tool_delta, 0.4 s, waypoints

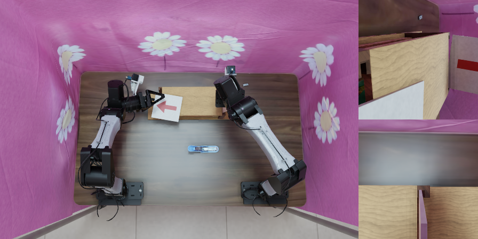R 182 1104 298, -1 87 49, 100 0 1, 3. L -85 1175 290, 91 33 25, 34 -94 -2, 94. Camera 1314, 0 99 17, 100 0 0

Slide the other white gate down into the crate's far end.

R500500500500500500497 L495501501496495500501
